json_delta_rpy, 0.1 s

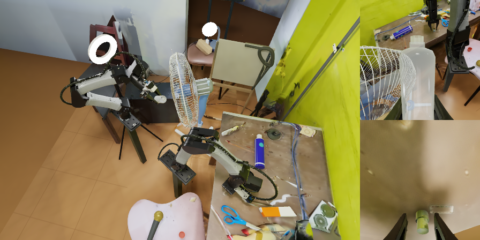R 108 -509 20, 0 0 -100, -100 4 0, 37. L 131 34 247, 17 -88 -45, -98 -9 -20, 37. Camera -278 -524 1127, 38 37 -85, 70 -71 0

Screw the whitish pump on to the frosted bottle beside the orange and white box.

{"right": {"rotation": {"roll": 0.0, "pitch": -0.2, "yaw": 0.0}, "grip": 0.31}, "left": {"grip": 0.00}}
